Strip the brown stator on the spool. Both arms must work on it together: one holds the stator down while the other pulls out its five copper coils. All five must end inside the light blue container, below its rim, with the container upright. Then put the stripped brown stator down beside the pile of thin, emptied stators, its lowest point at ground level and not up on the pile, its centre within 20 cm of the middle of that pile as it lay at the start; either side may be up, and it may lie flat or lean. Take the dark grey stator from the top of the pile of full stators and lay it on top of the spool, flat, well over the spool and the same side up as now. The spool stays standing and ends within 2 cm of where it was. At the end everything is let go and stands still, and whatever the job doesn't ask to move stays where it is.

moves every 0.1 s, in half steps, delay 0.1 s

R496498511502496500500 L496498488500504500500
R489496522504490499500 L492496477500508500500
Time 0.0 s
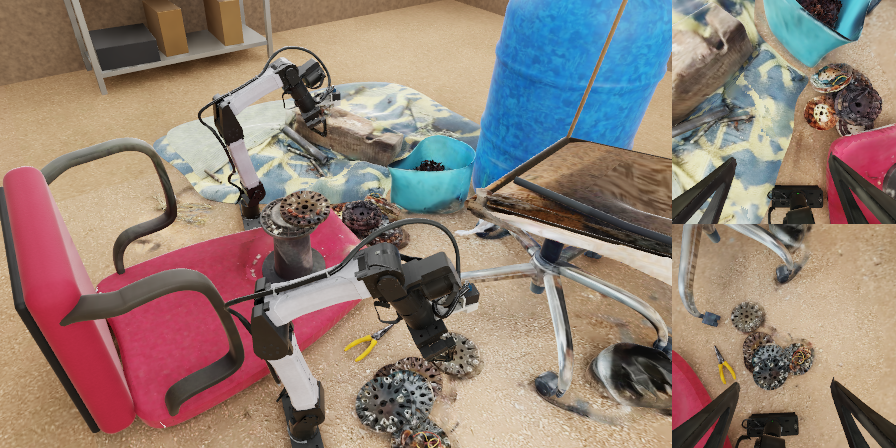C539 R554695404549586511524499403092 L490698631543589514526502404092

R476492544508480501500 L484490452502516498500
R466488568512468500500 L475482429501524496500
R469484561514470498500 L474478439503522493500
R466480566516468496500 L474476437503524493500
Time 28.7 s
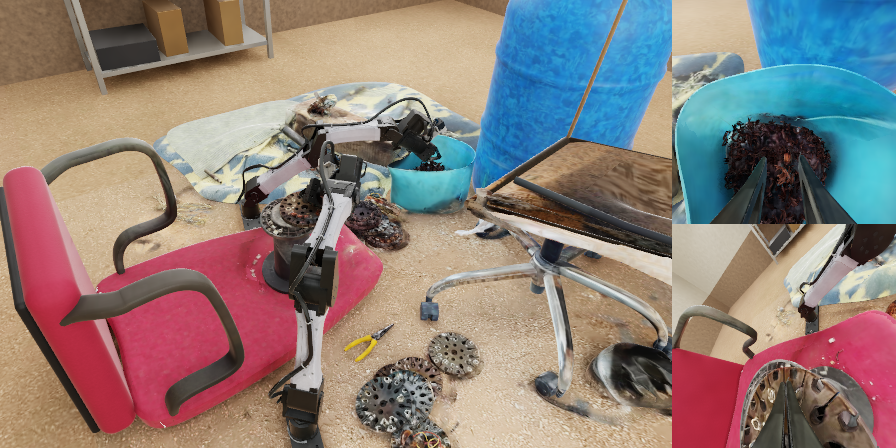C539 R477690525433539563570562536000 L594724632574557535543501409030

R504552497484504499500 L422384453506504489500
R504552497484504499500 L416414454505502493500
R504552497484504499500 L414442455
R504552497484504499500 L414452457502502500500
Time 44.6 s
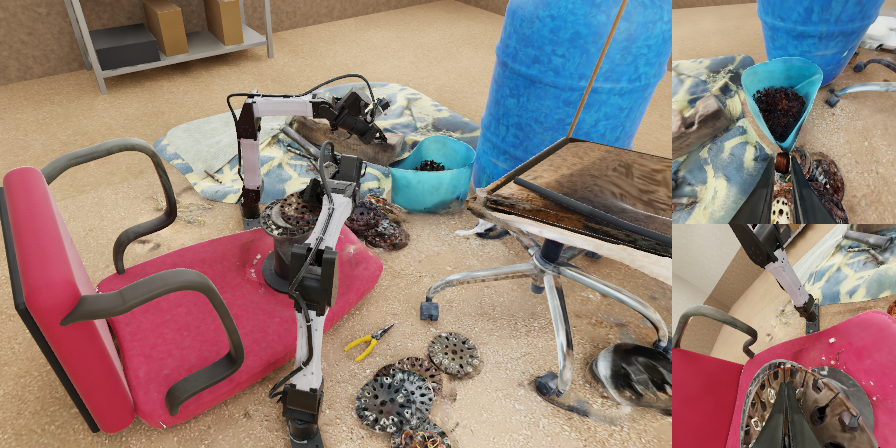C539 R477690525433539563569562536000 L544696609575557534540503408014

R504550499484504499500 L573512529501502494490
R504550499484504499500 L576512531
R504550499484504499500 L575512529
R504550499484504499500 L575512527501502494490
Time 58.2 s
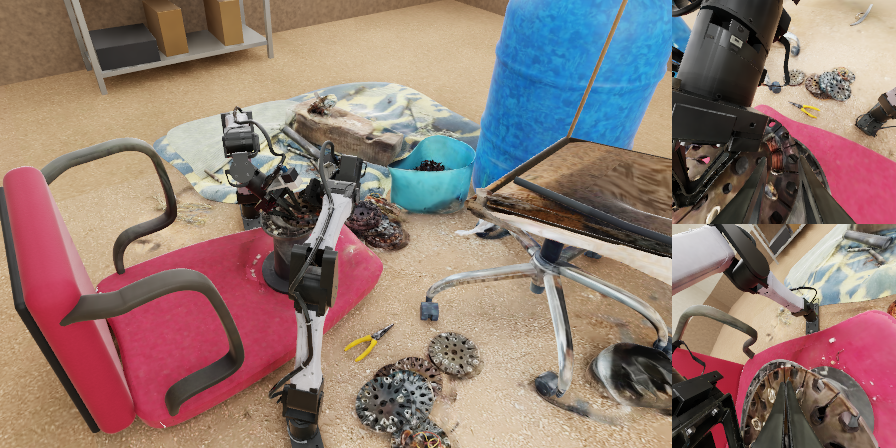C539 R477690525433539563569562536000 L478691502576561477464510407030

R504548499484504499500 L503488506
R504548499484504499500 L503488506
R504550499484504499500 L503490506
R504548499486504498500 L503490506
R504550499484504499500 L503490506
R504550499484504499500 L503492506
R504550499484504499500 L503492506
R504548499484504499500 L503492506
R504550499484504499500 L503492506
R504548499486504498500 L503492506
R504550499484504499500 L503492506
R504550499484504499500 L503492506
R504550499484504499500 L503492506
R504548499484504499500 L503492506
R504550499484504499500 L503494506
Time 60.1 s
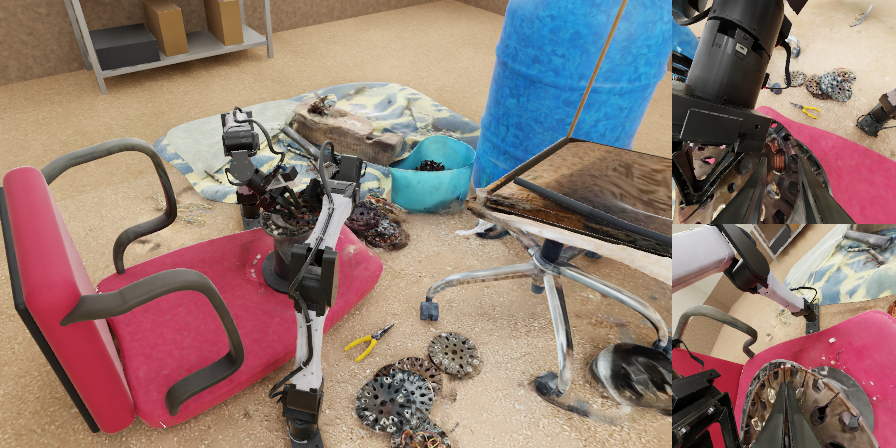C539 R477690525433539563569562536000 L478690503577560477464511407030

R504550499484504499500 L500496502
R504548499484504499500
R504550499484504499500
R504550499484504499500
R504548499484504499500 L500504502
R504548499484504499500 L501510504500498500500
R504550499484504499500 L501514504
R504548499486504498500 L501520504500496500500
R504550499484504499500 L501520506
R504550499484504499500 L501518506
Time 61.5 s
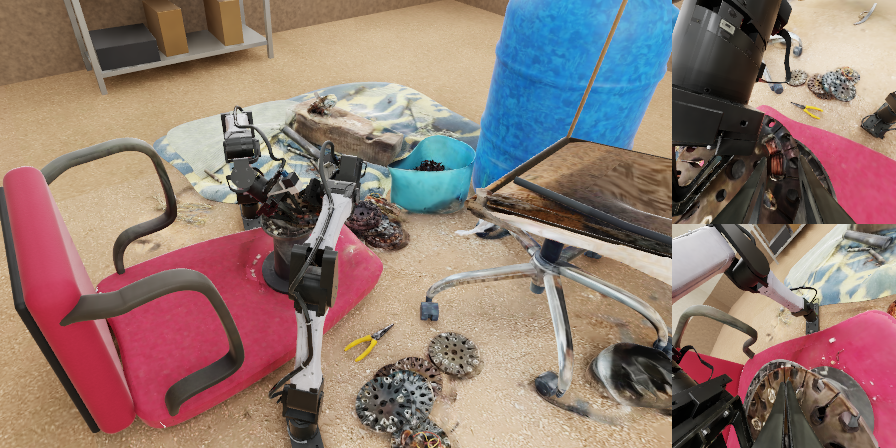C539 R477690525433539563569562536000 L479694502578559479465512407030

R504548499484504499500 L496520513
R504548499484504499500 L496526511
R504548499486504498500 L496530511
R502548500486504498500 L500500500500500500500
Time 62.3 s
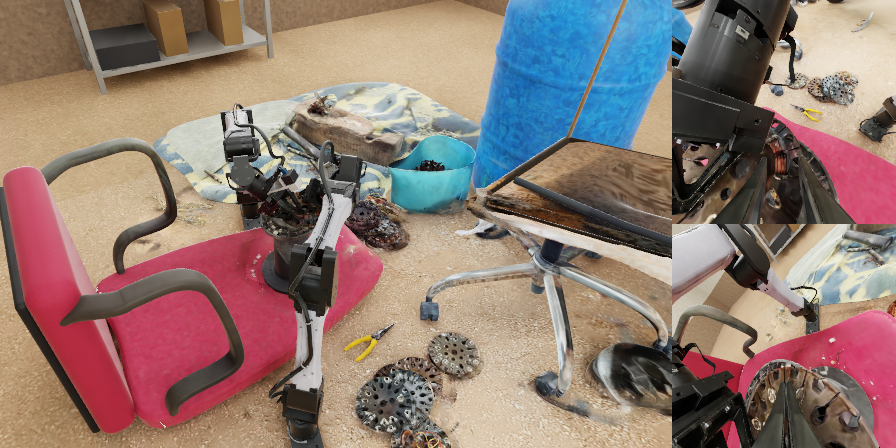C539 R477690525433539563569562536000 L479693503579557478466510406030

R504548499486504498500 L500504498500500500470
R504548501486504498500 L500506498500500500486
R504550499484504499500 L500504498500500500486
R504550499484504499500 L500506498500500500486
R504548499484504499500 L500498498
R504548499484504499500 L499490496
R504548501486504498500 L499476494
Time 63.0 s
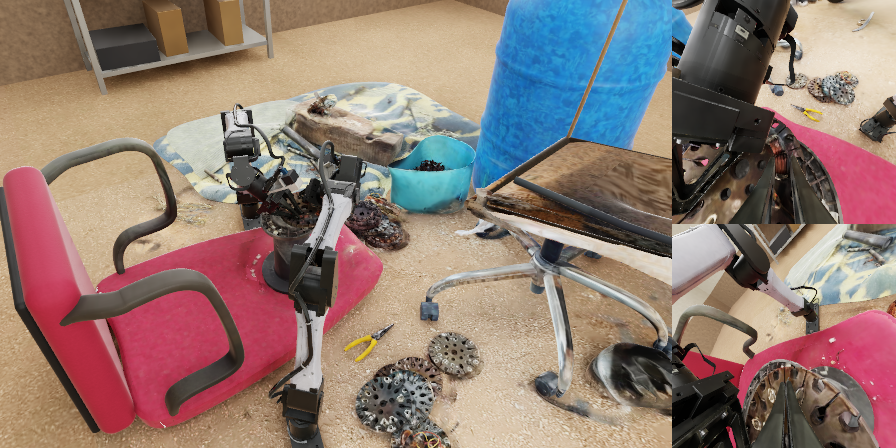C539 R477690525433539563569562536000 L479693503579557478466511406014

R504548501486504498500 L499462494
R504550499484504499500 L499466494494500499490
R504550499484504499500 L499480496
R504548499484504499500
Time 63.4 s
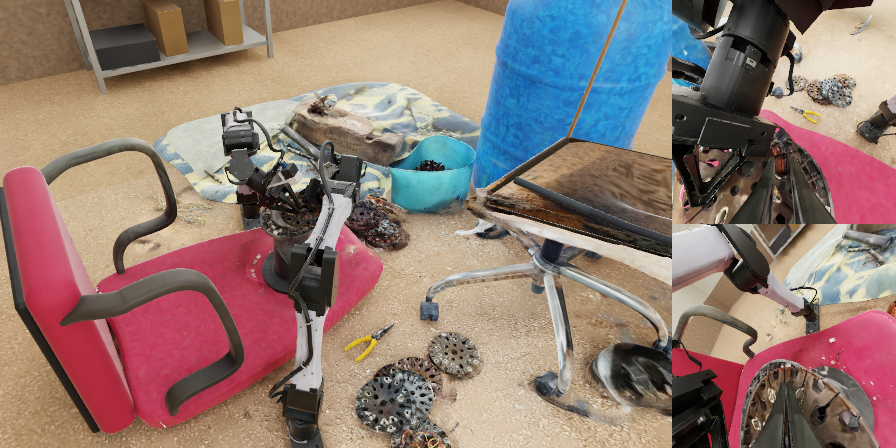C539 R477690525433539563569562536000 L479688503579557478466510406014

R504548499484504499500
R504548501486504498500 L500502498
R504548501486504498500
R504550499484504499500 L500504498
R504550499484504499500
R504548499484504499500
R504548499484504499500
R504548501486504498500
R504548501486504498500
R504550499484504499500
R504550499484504499500
R504550499484504499500
R504548499484504499500
R504548501484504499500
R504548501484504499500
R504548501486504498500
R504548499486504498500
R504550499484504499500
R504550499484504499500
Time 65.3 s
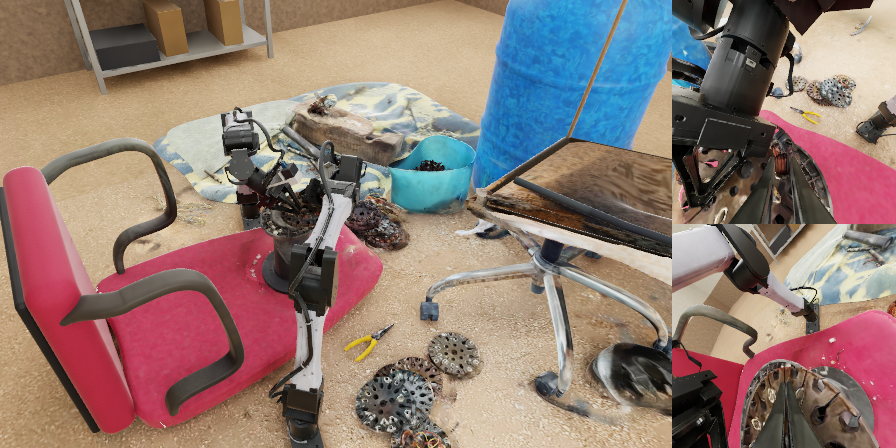C539 R477690525433539563569562536000 L479688502579557478466510406014

R504550499484504499500
R504548499484504499500
R504548499484504499500 L496496513
R504548501486504498500 L492492526
R504548501486504498500 L484482553
R504550499484504499500 L478462578492502499490
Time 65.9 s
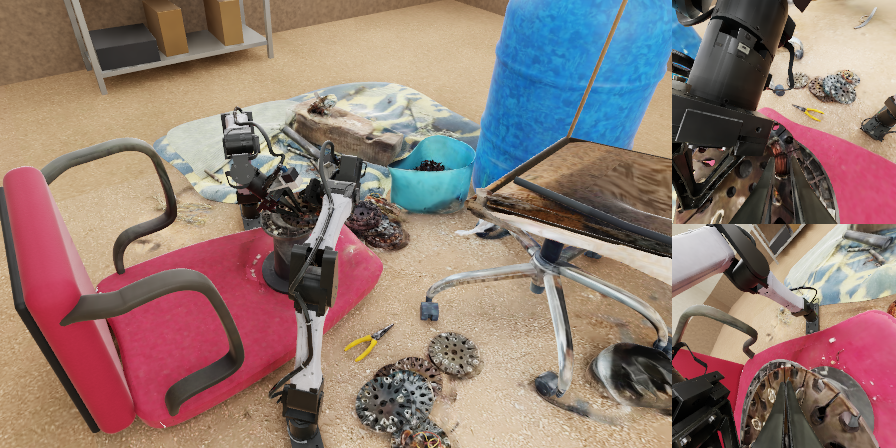C539 R477690525433539563569562536000 L479691504579558480466513407014

R504550499484504499500 L477452585490502500490
R504548499484504499500 L479452584488500498490
R504550501484504499500 L481462586492498499490
R504548501486504498500 L483472586494496499490
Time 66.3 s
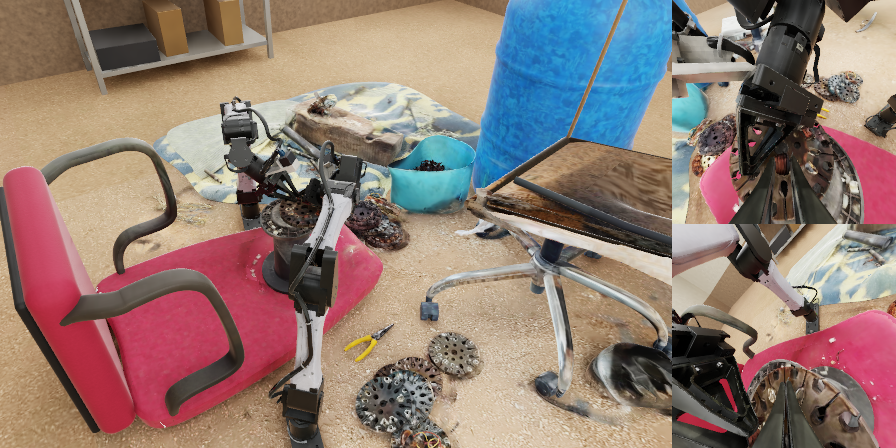C539 R477690525433539563569562536000 L477687516579557479467511406014

R504548499486504498500 L489470589494494499490
R504550499484504499500 L496470594494490499490
R504550499484504499500 L500472593493488497490
R504548501484504499500 L511476595493484497490
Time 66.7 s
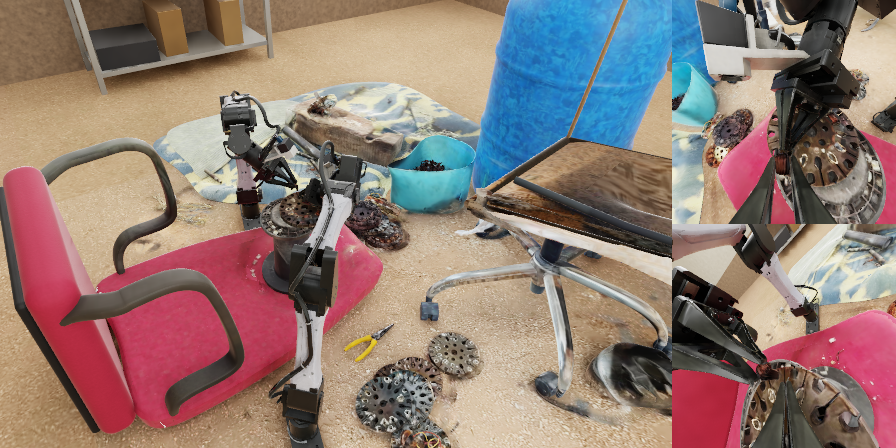C539 R477690525433539563569562536000 L475684529579558480469510406014

R504550501484504499500 L519480598493480497490
R504548499486504498500 L521482596493478497490
R504548499484504499500 L525484593495476497490
R504550499484504499500 L531486592495474497490
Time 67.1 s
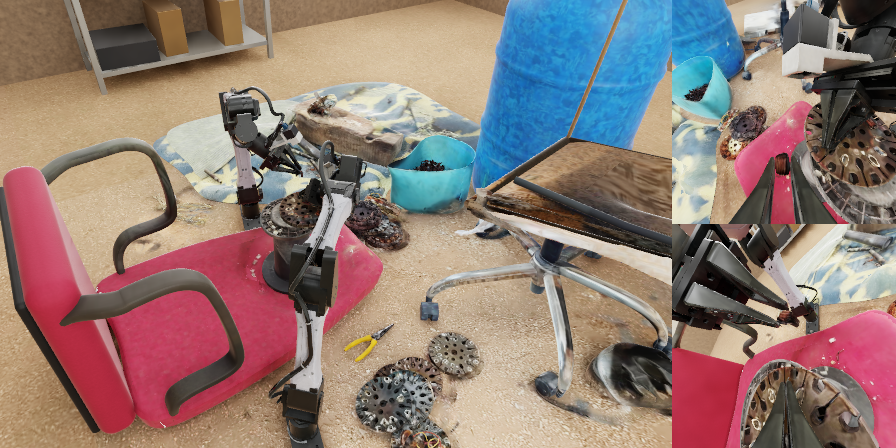C539 R477690525433539563569562536000 L478683543581557487478509403014

R504548501486504498500 L532490590495474497490
R504550501484504499500 L536492590498472498490
R504550499484504499500 L540492587498472498490
R504548499486504498500 L539494579498474498490
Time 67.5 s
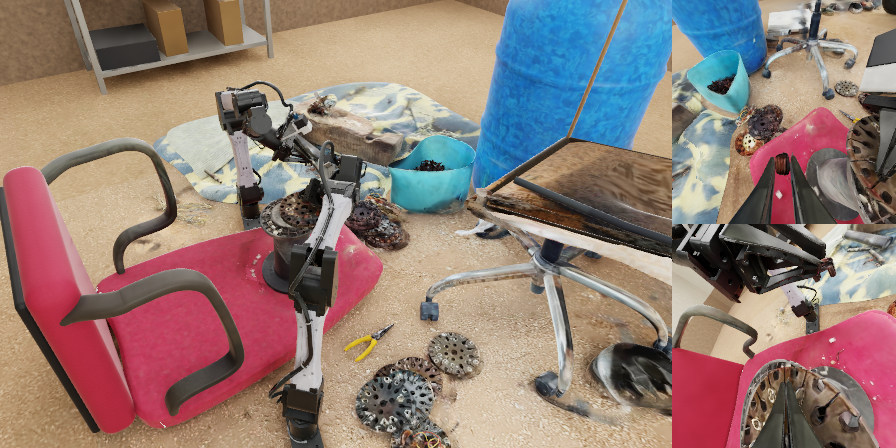C539 R477690525433539563569562536000 L485682557583556500495507400014

R504548501484504499500 L540498573498478498490
R504550499484504499500 L543500570498478498490
R504548501486504498500 L541502569500480500490
R504548501486504498500 L544506564500484502490
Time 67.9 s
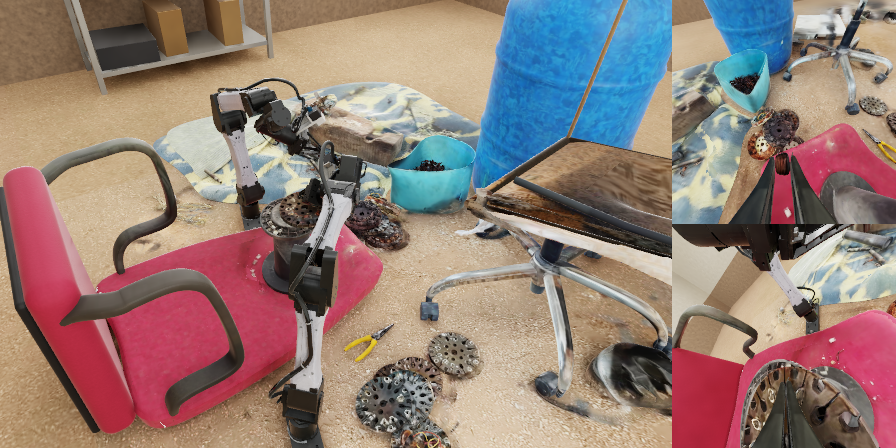C539 R477690525433539563569562536000 L494683569583554514513506401014

R504550499484504499500 L548506561500486502490
R504550499484504499500 L545506558500488502490
R504550501484504499500 L546510551500490502490
R504550501484504499500 L552514549500490502490
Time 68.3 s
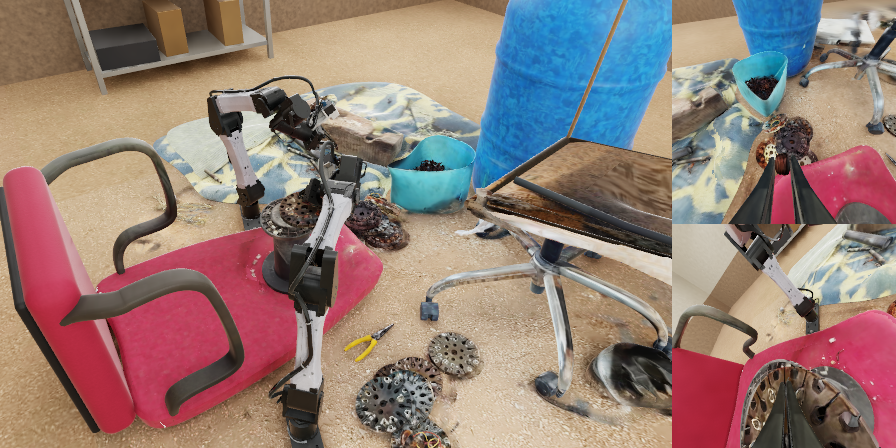C539 R477690525433539563569562536000 L503683580581553525527504404014

R504548501486504498500 L553518544503492504490
R504550501484504499500 L557522542503494506490
R504550499484504499500 L561520541501496506490
R504548501484504499500 L559520539501498506490
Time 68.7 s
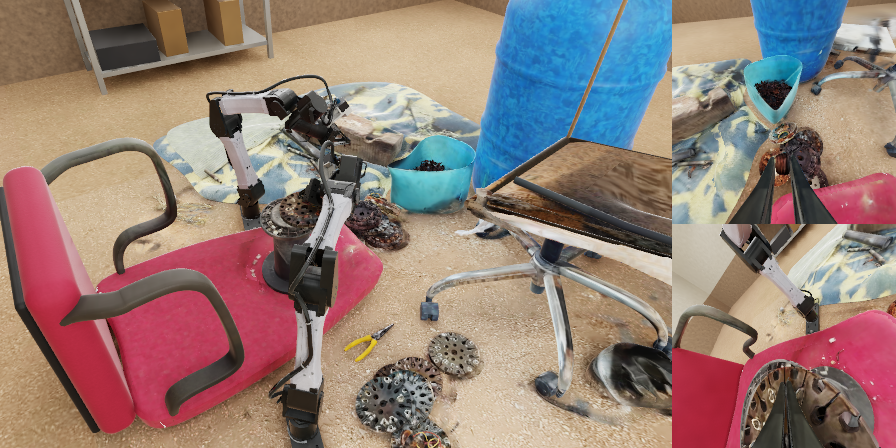C539 R477690525433539563569562536000 L514686589579552533537504407014

R504548499484504499500 L560520535501500504490
R504548501486504498500 L564518533500502502490
R504548501486504498500 L562520533501502504490
R504548499484504499500 L564522533501502506490
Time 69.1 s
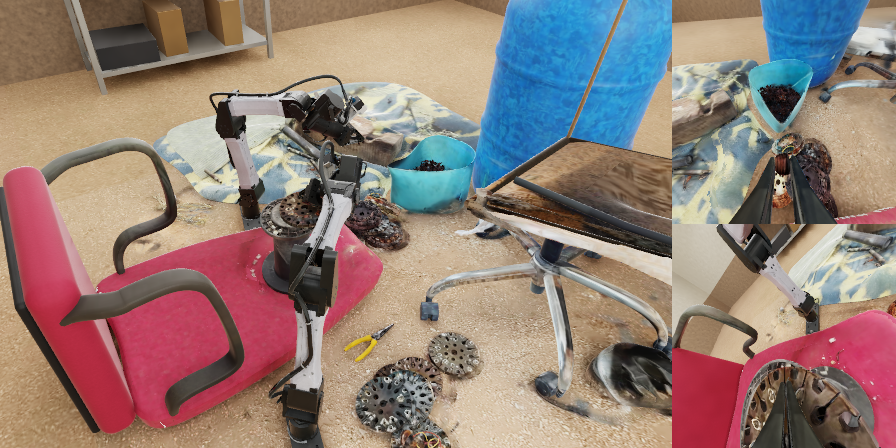C539 R477690525433539563569562536000 L525689597577552538542504409014

R504550499484504499500 L568516532498504502490
R504548501484504499500 L569504530498504498490
R504550501484504499500 L571494527497504494490
R504548501486504498500 L573490527497506494490
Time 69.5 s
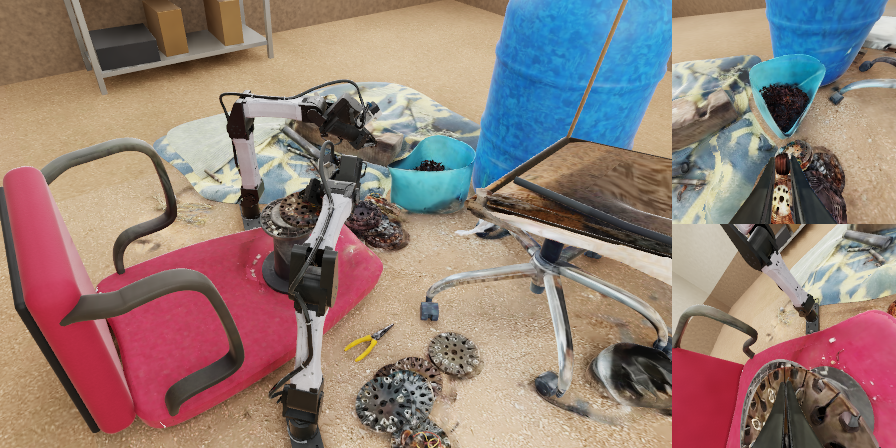C539 R477690525433539563569562536000 L536696604573555541545506411014

R504548501486504498500 L571492527497506494490
R504550499484504499500 L573496527497506494490
R504550499484504499500 L577494525497508494490
R504548501484504499500 L574494523497508494490
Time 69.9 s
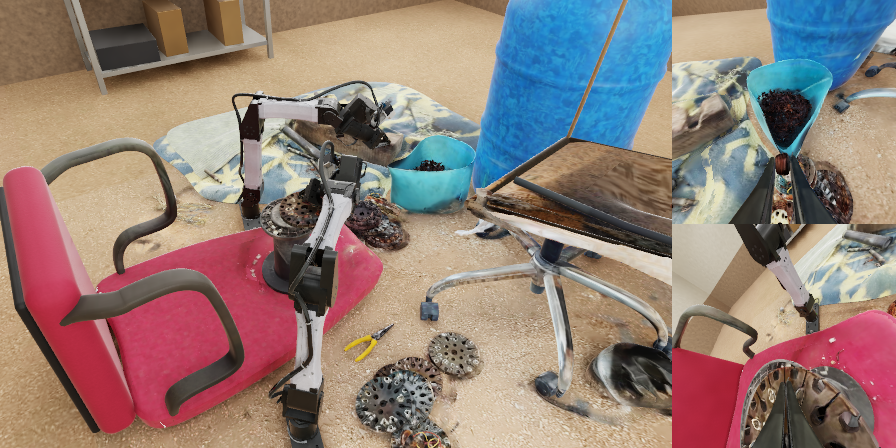C539 R477690525433539563569562536000 L548699611573554541546505411014

R504550501484504499500 L577496525499508494490
R504548501486504498500 L579496524499508492490
R504548501486504498500 L577494525499508492490
R504550499484504499500 L577496525499508494490
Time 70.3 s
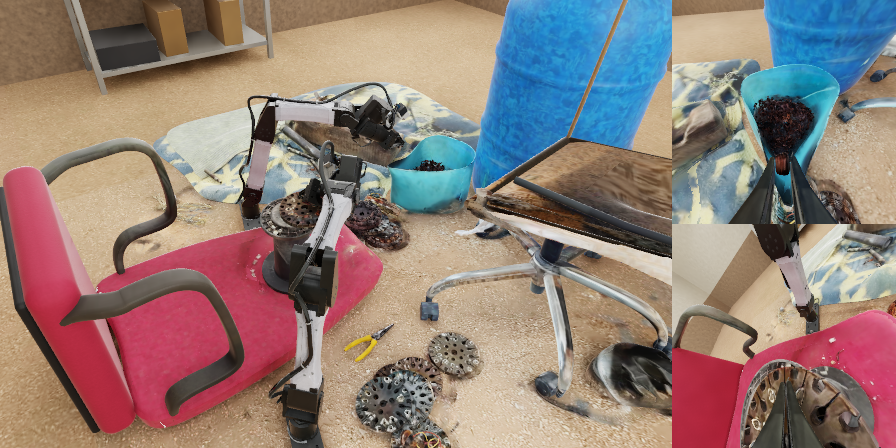C539 R477690525433539563569562536000 L560703616573554541546505411014

R504550499484504499500 L579496524499510494490
R504548501486504498500 L578496522499510492490
R504550501484504499500 L579498524499510492490
R504550499484504499500 L581500524499510492490
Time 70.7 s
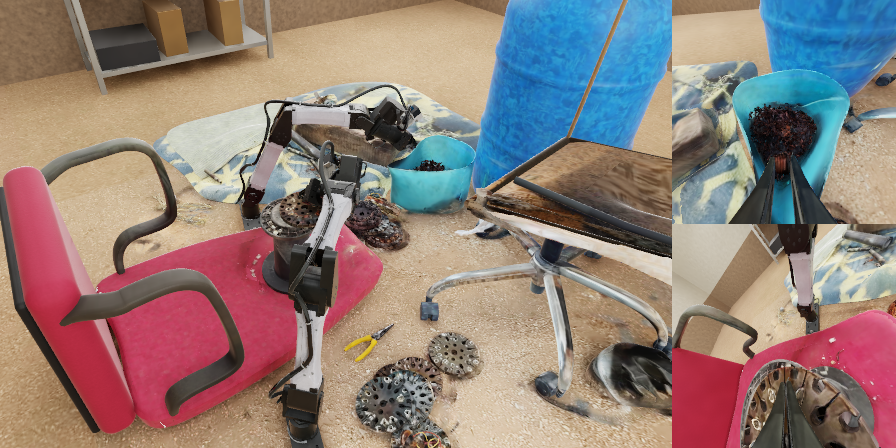C539 R477690525433539563569562536000 L572707622574554541546504411014

R504548501484504499500 L578500522499510492490
R504550501484504499500 L576506523497510494490
R504548501486504498500 L574512521497510496490
R504548501486504498500 L566514518497510496490
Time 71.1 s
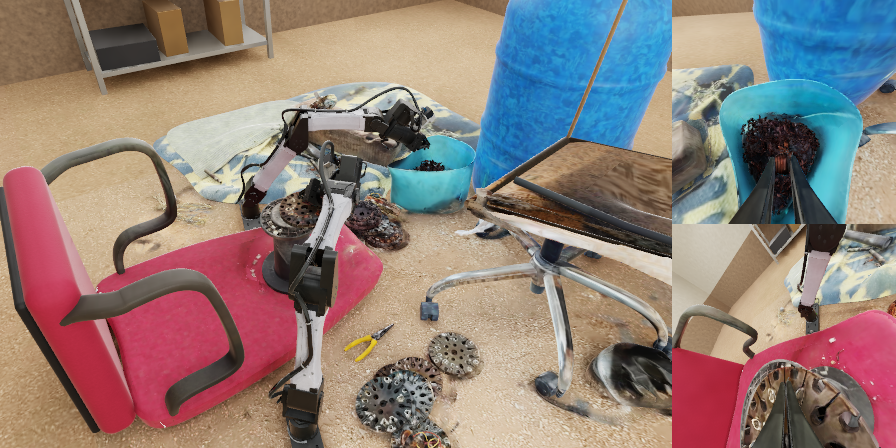C539 R477690525433539563569562536000 L585711627575552540545503411014

R504550499484504499500 L553532514498510500490
R504550499484504499500 L542546510496510503490
R504550501484504499500 L533544505496508503490
R504550501484504499500 L525552502495508505490
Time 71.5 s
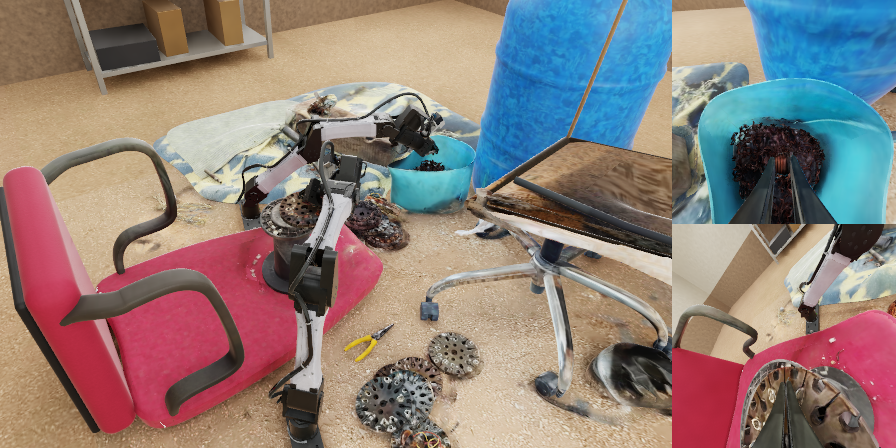C539 R477690525433539563569562536000 L593720631575554538543503410014

R504548501486504498500 L518558501493506507490
R504548501486504498500 L516558500493506505490
R504550499484504499500 L514556502493506505490
R504550499484504499500 L514548500492506503490
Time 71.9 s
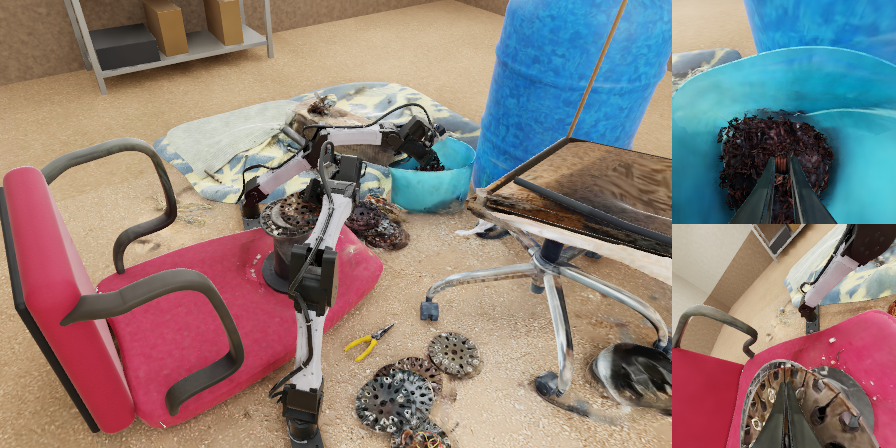C539 R477690525433539563569562536000 L596732631572559536542504409014

R504548501486504498500 L512548500493504505490
R504550501484504499500 L512542498494504503490
R504550499484504499500 L512528498494504501490
R504548501486504498500 L510512498496504499490
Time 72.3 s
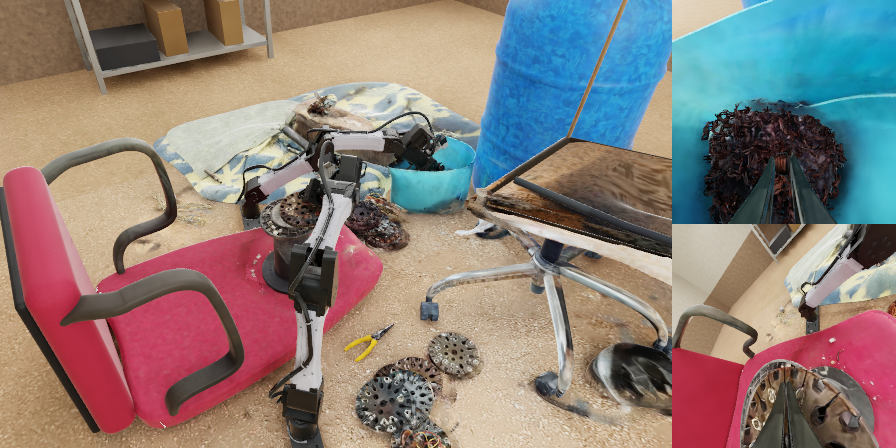C539 R477690525433539563569562536000 L596741632570563535542504409014

R504548501486504498500 L510508498496504499490
R504550499484504499500 L510506500495504497490
R504550499484504499500 L510504500495504497490
R504550501484504499500 L510504500495502497490
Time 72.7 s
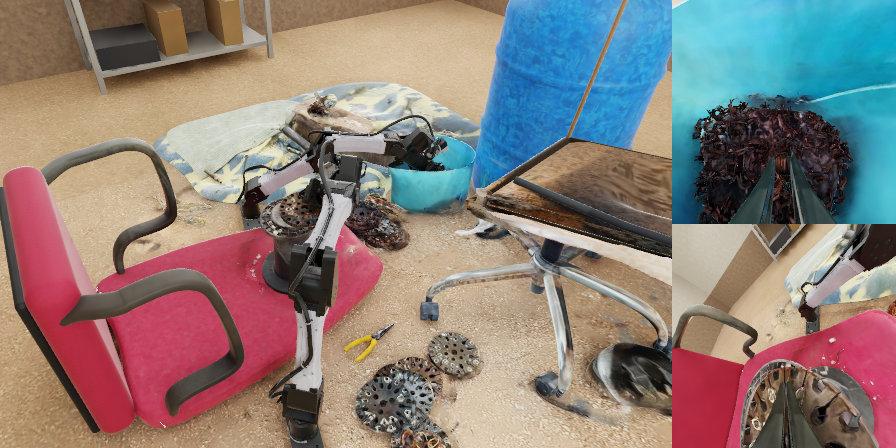C539 R477690525433539563569562536000 L597744632569564534541505409014

R504548501486504498500 L510508498496502499490
R504548501486504498500 L510504498495502497490
R504550499484504499500 L508494497495504497490
R504550499484504499500 L506488497495504497490
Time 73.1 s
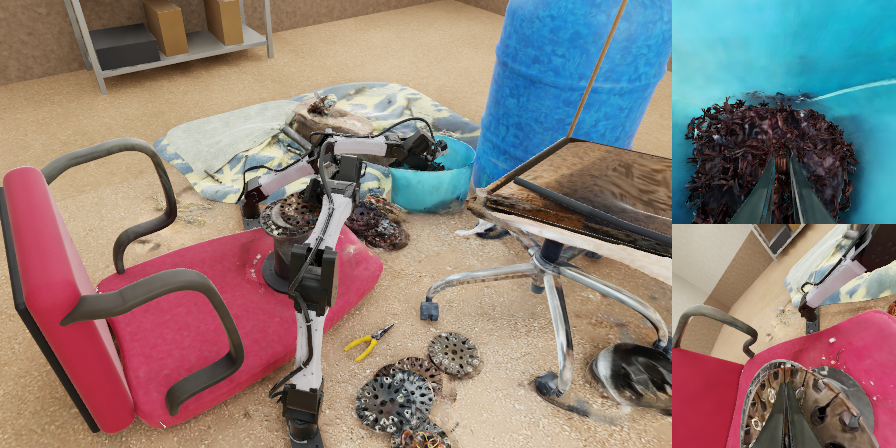C539 R477690525433539563569562536000 L597747632568564534541505409014

R504548501484504499500 L506486497495504497490
R504550501484504499500 L506486497495502495490
R504548501486504498500 L508486499495502495490
R504548501486504498500 L506486499495502497490
R504550499484504499500 L506486497495504497490
R504550501484504499500 L506488497495504495490
R504550501484504499500 L506488499495502495490
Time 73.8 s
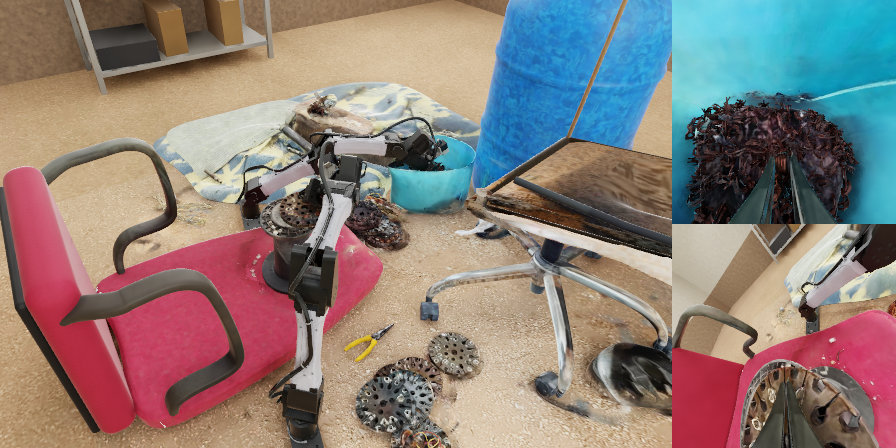C539 R477690525433539563569562536000 L597747632568564534541504409014

R504548501486504498500 L504490499
R504548501486504498500 L502488498
R504550499484504499500 L504488497
R504550499484504499500 L504488497
R504550501484504499500 L504488497
R504550501484504499500 L504488497
R504548501486504498500 L504488497
R504548501486504498500 L504488497
R504550501484504499500 L504488497
R504550499484504499500 L504488497
R504548501486504498500 L504488497
R504550501484504499500 L504488497
R504550501484504499500 L504488497
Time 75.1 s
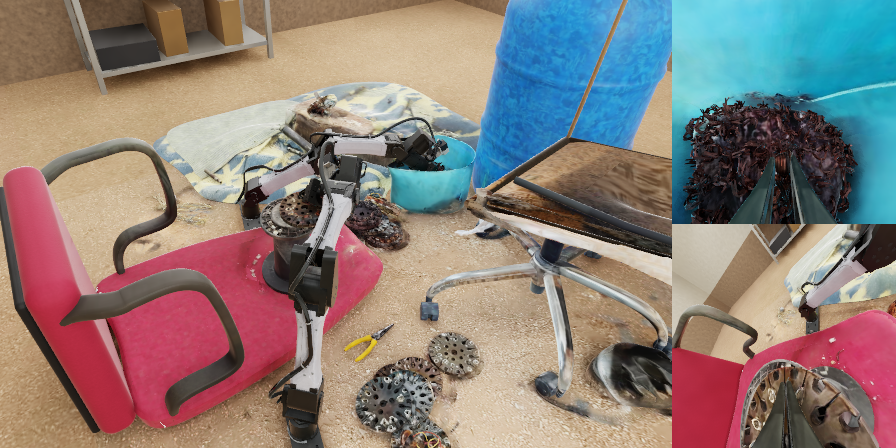C539 R477690525433539563569562536000 L598747632569564534541504409014

R504548501486504498500 L504488499
R504548501486504498500 L504488499
R504542499484504499500 L504488499498502498521
R504536499484504499500 L504486499498502498521
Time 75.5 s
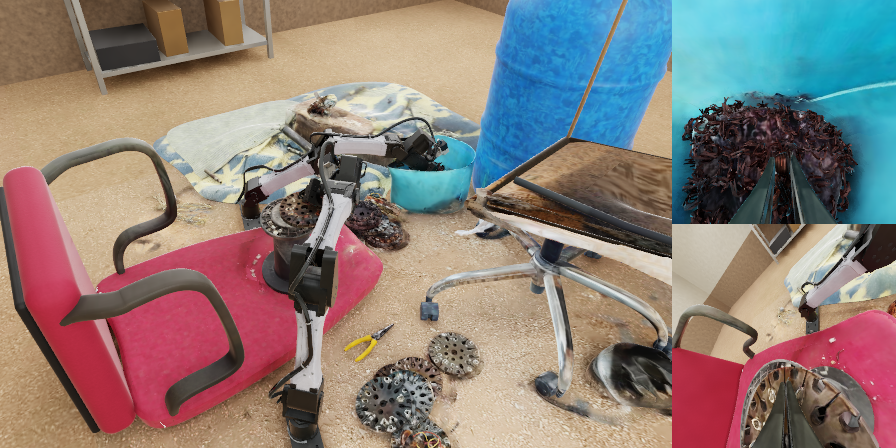C539 R477690525433539563569563536000 L598747632569565534541503409016

R504518497486504498500 L504474497499502494516
R504502499488504498500 L500464498499502494500
R506482501490504498500 L493432495502502490500
R506466501495502497500 L489390492504502485500
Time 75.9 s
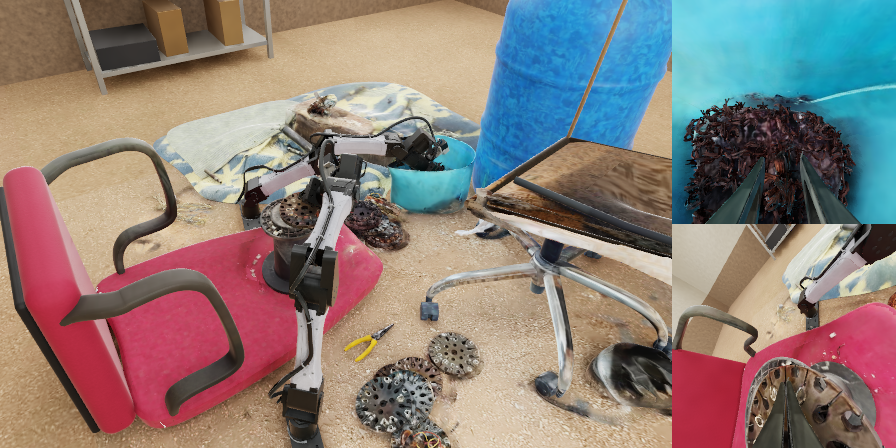C539 R477690523433543561569565531000 L598746632569564534541503409033

R505456503503504495500 L486358490505504481500
R505448503510506496500 L486332488507504477500
R502448500508508497500 L484340488507502479500
R499458494504516501500 L475356486507504481500
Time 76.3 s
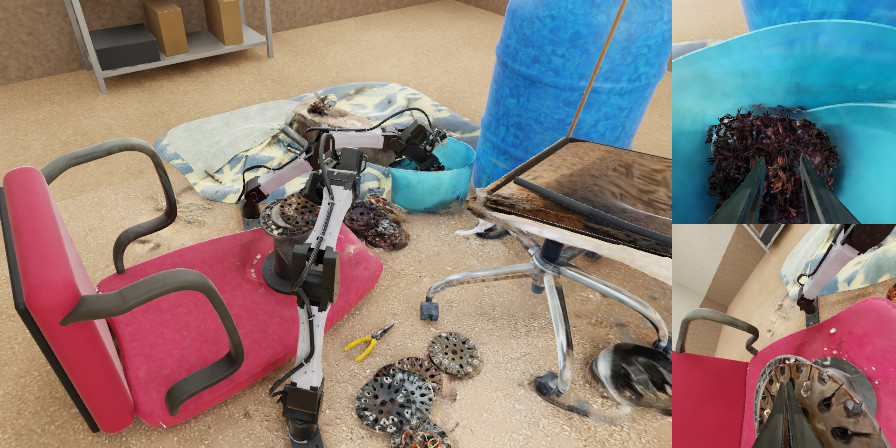C539 R477687523434545560569567527000 L596734632572560534541502409033

R499464492503524504500 L471362482507504483500
R498470484499528506500 L469370481508506485500
R498464476499532508500 L455382469506508487500
R498464474500536510500 L439404459505512493500
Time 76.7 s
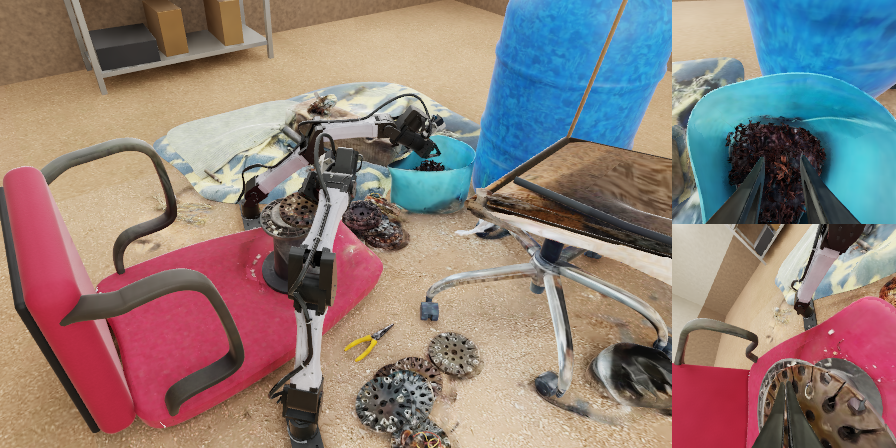C539 R476686524439544566570568520000 L593720631576556534541501409033

R498472474498536510500 L436416455505514495500
R501476478496538511500 L435416447503518495500
R503478479496540511500 L432420442503520495500
R505478481496540511500 L434426439501522496500
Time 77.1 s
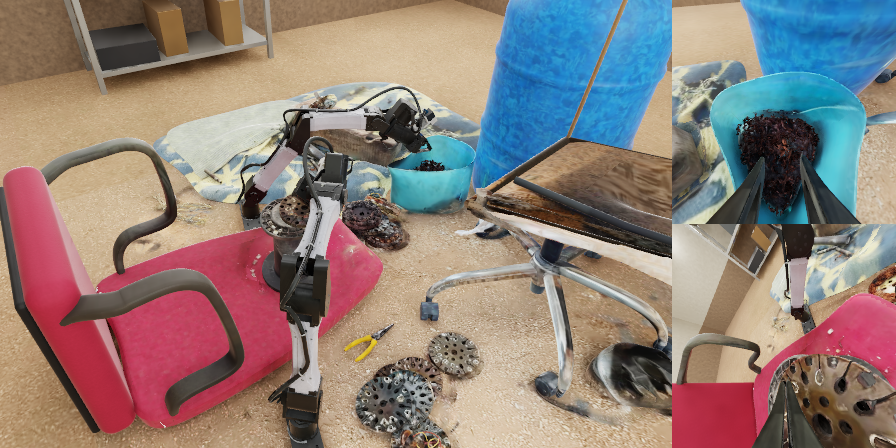C539 R475685521447543573569572507000 L583713627576556532537503407033

R507476481498540510500 L433428434501524496500
R509474480500542510500 L433430432501524496500
R509474480500542510500 L433432432501524496500
R509474480500542510500 L432436428500526498500
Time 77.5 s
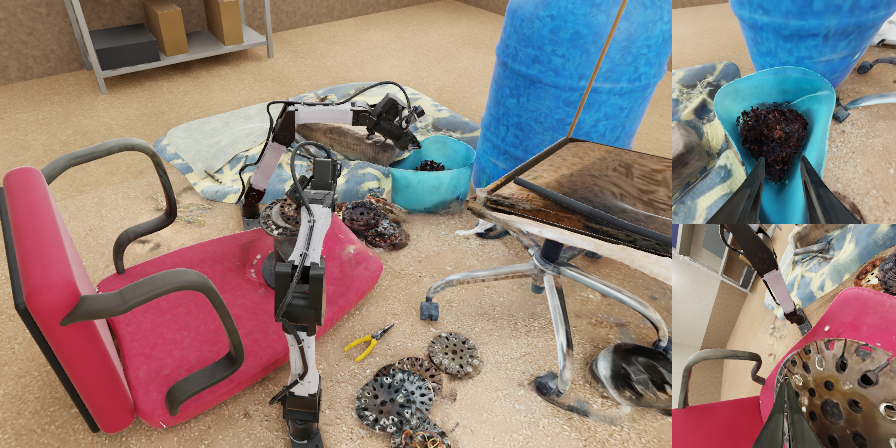C539 R473685519458543579565576493000 L573707619578557526529504404033

R511474482500544510500 L430440428500526500500
R513476482502542510500 L432446430500526500500
R516474483502544510500 L432448426500528500500
R515474481502544512500 L431450424500530500500
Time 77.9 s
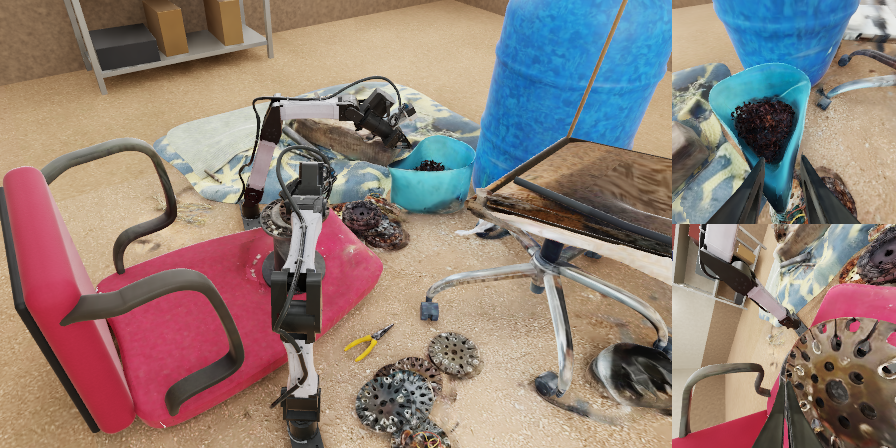C539 R472685517470545584558579479000 L563701610579559518520504402033

R515474481502544510500 L434450425500530500500
R517474481502544510500 L433450423500530498500
R519474479504546510500 L431454422500532498500
R519476477502544510500 L431458424500532500500
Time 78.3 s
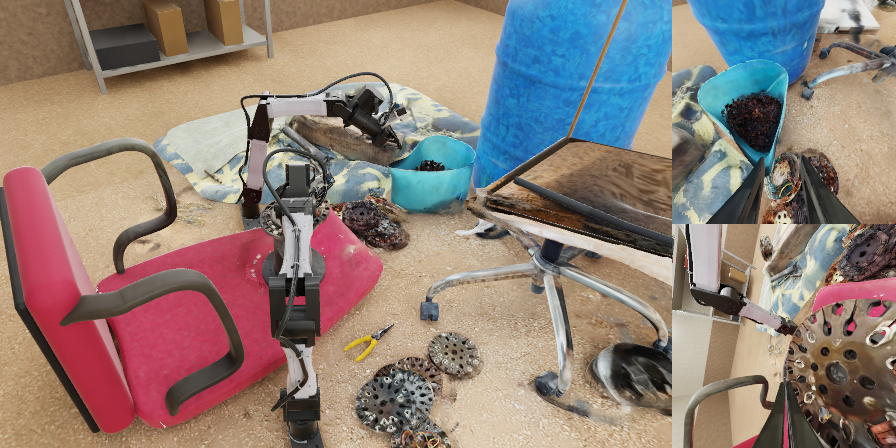C539 R471685516482546587550580467000 L554696600579561509507504400033

R519478477502546510500 L431458424500532500500
R521476477502546512500 L433458421500534500500
R521472479504546512500 L433462423500534500500
R523466478506546511500 L433462421500534500500
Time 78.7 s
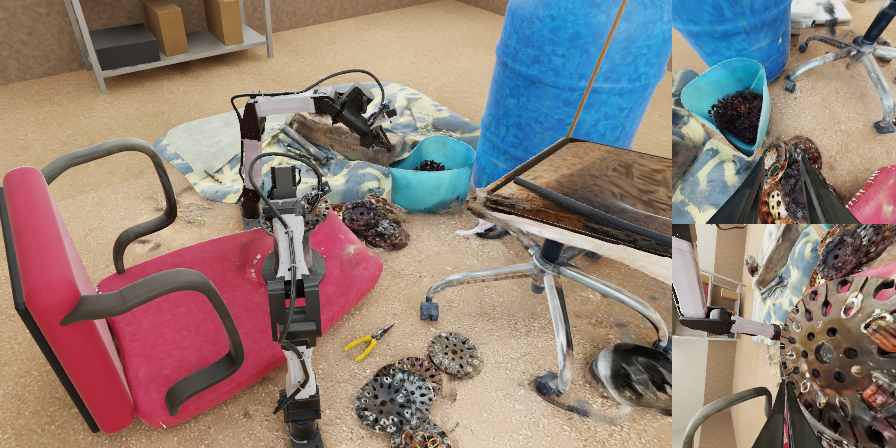C539 R470687514495551586539580455000 L545693589577563498493505400033

R521458479508546511500 L433462419500536500500
R521450481510544511500 L435462423500536498500
R522446484512546510500 L435458423499536496500
R520452487510546511500 L433454421499538496500
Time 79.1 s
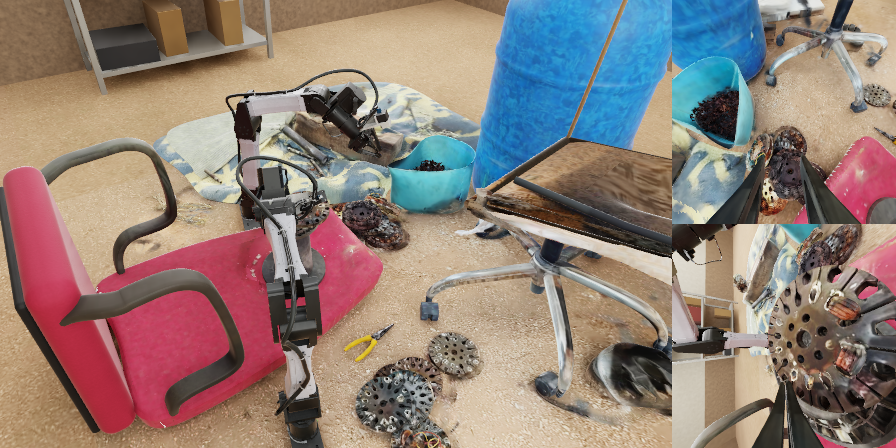C539 R470687510508554584527580446000 L536691578574566487478505403033

R519462489510546511500 L433454421499538496500
R519466491510546511500 L435450421497538494500
R519464489510548511500 L435446419497538492500
R517462489510546511500 L435444423497538492500
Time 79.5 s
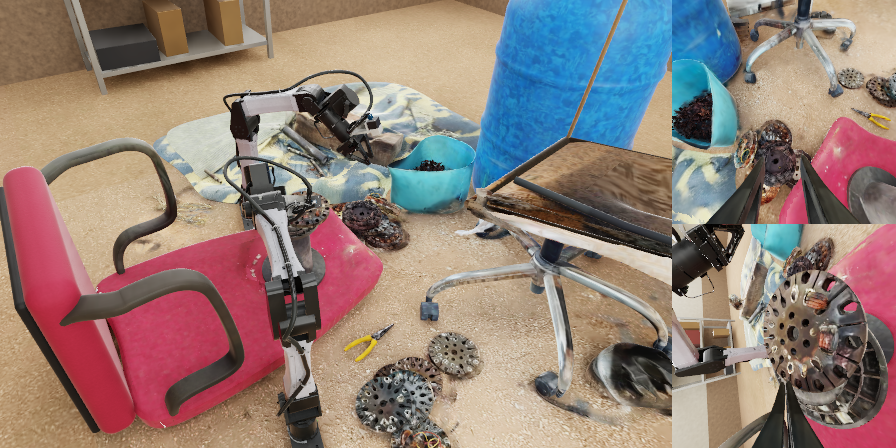C539 R470687508521557579513579440000 L528691566567570476462505408033

R517462491512544510500 L433446421497540492500
R517464491514542510500 L433448421497540492500
R517466493514538510500 L433452423495540495500
R516472498513530508500 L435454423495540495500
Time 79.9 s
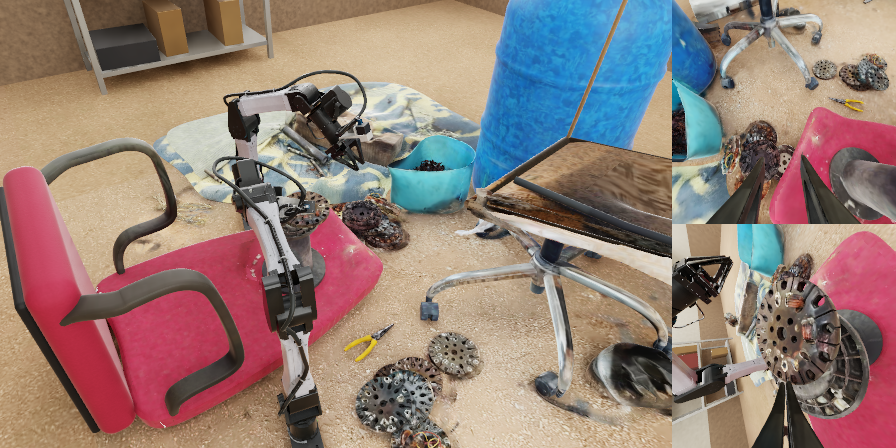C539 R470687506532561573499577436000 L519688554561571465446505416033

R514478500515524506500 L435460421495542495500
R514482500512518502500 L439468422497540496500
R512488500510512500500 L439478420498540498500
R512496500508510499500 L443482418500540500500
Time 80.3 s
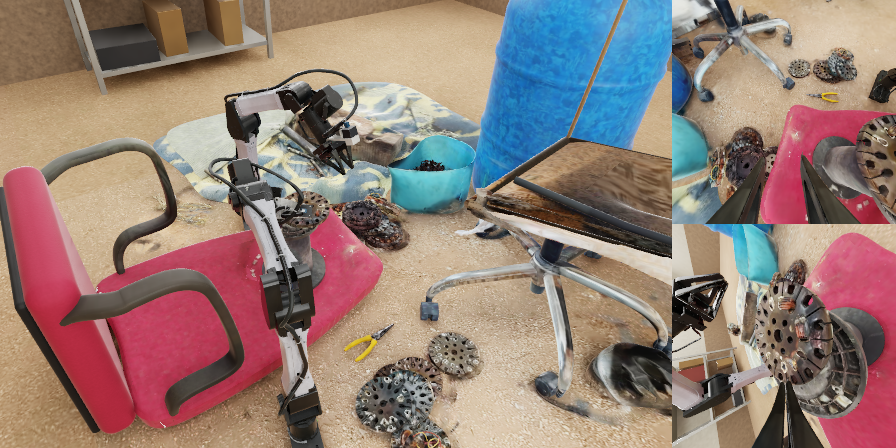C539 R470687505536560571491578439000 L511685543554571454431505427033

R512502500508508497500 L443486422500540500500
R512506500508506497500 L443486422498540500500
R514504498508506497500 L441488422498540500500
R515496494508506497500 L441488422498540500500
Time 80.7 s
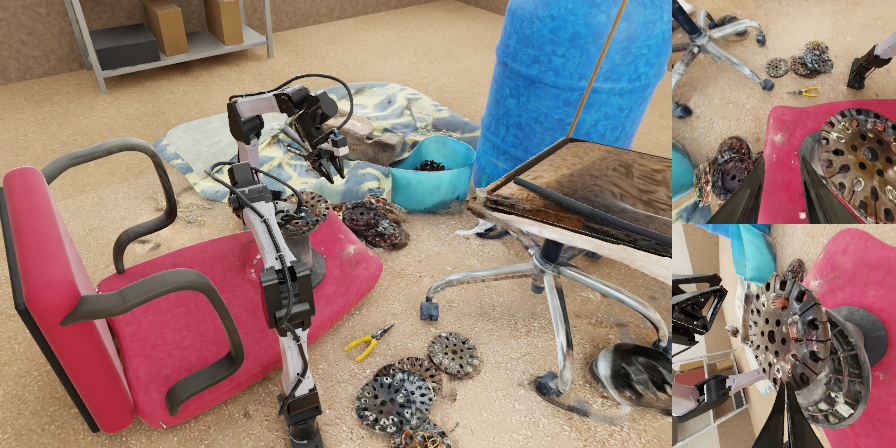C539 R470691507537560571490578439000 L503685531543573447419505441033

R515490492508506497500 L439494422498540500500
R515494492508506497500 L439496422500540500500
R515500494508506497500 L440498426500538500500
R515504494506504497500 L445498432498534500500
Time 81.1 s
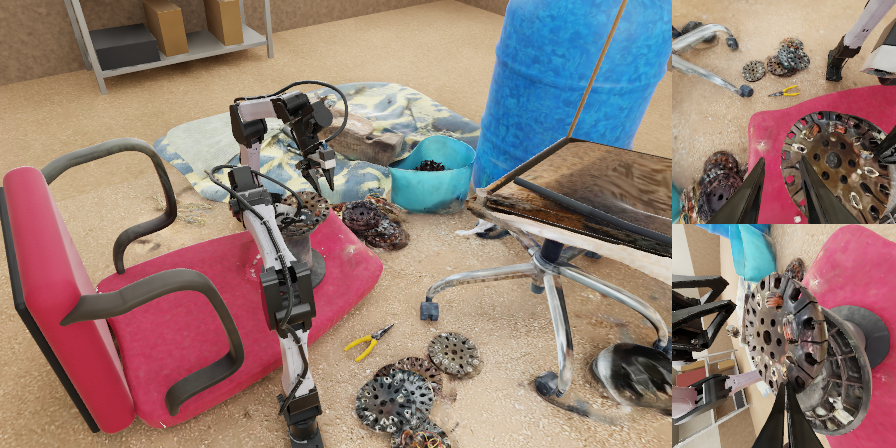C539 R470692507537559572489579440000 L495687518532575442410504457033

R515508494501504496500 L451500443498530500500
R513512494 L454496450496528501500
R513514494499504496500 L459494460496524501500
R513516494499504494500 L464492465496520501500
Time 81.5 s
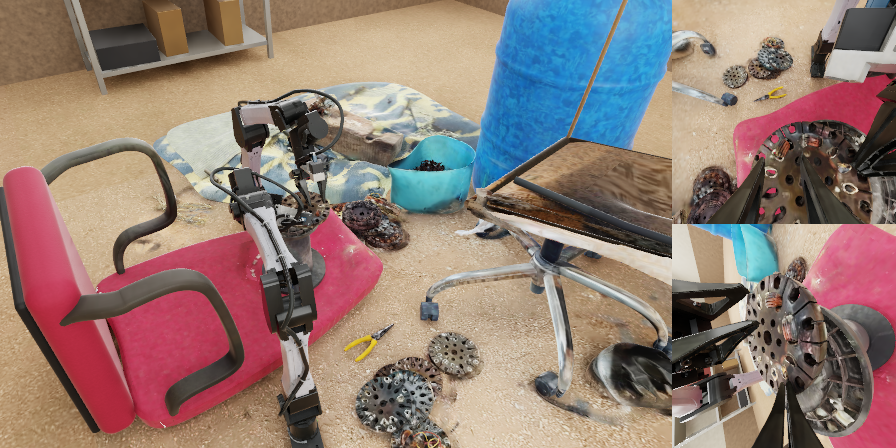C539 R470692507537557573488581442000 L490690510523576439405504468033

R513516494497504494500 L472488474496516501500
R514520496495504495500 L474488478496514501500
R514524496495504495500 L475490480496514499500
R514528496495504495500 L473490480496516499500
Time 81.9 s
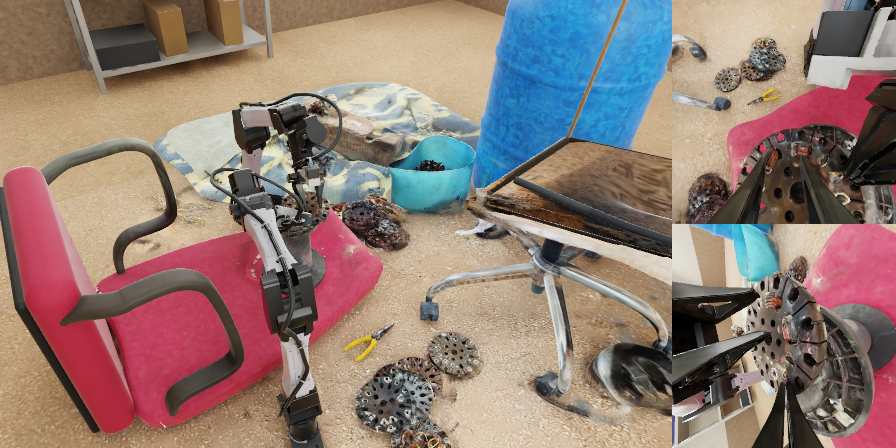C539 R470692507537557574488582443000 L487691507520576439404503473033

R514532496495504495500 L474492478496516501500
R514534496493504495500 L477492479496514501500
R514536496491504493500 L479490483496512501500
R514540498491504493500 L480486489496510499500
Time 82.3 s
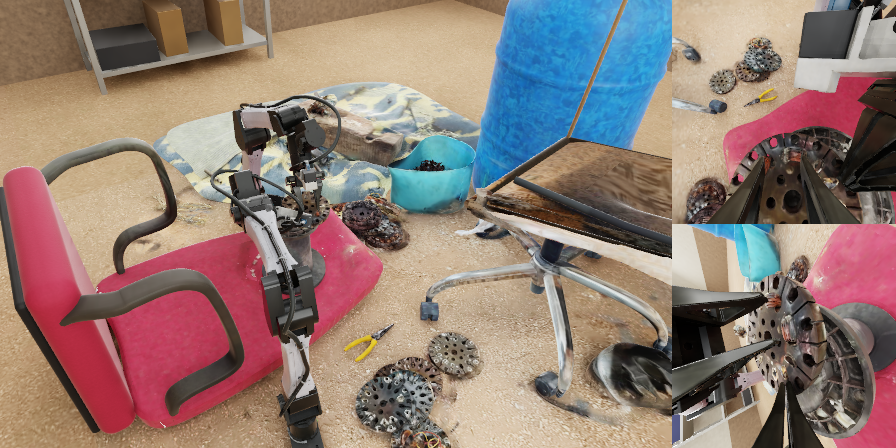C539 R470692507536555575488583445000 L486692505518577439403503476033

R512540496491504493500 L482482491494508499500
R512538496489502494500 L483484493494508499500
R512538496489502494500 L485484492494508499500
R512538496489502494500 L485484492494508499500
